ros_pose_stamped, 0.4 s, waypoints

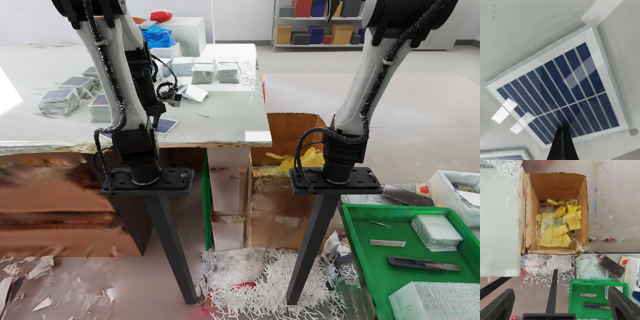R 272 -272 1104, 47 -1 -88, 1 -100 1, 92. L 257 290 796, 7 4 -100, -71 -70 -8, 0. Camera -413 4 1205, 77 0 -64, 0 -100 0
right_pose: {position: {x: 0.2718, y: -0.2717, z: 1.1039}, orientation: {x: 0.970, y: 0.008, z: 0.244, w: 0.005}}
right_gripper: {position: 0.0921}
left_pose: {position: {x: 0.2574, y: 0.2895, z: 0.7962}, orientation: {x: -0.921, y: 0.389, z: -0.022, w: 0.032}}
left_gripper: {position: 0.0000}

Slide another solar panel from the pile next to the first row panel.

right_pose: {position: {x: 0.2716, y: -0.2713, z: 1.1039}, orientation: {x: 0.970, y: 0.008, z: 0.244, w: 0.004}}
right_gripper: {position: 0.0930}
left_pose: {position: {x: 0.2469, y: 0.2968, z: 0.8005}, orientation: {x: -0.919, y: 0.393, z: -0.014, w: 0.035}}
